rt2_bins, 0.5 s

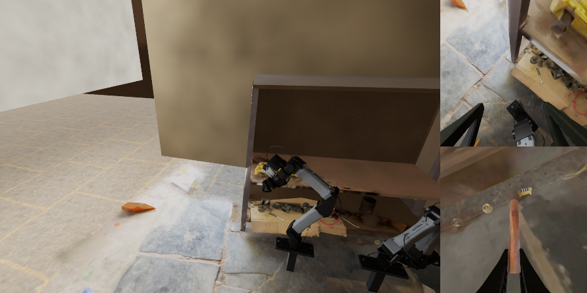R 207 -424 66, 74 -5 -67, -23 -95 -19, 18. L 90 393 496, 32 39 -86, 76 -65 -2, 92. Camera -971 384 1232, 87 25 -42, 28 -96 0

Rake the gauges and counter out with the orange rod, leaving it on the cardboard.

0 129 126 128 128 128 128 255 128 128 128 128 128 128 0
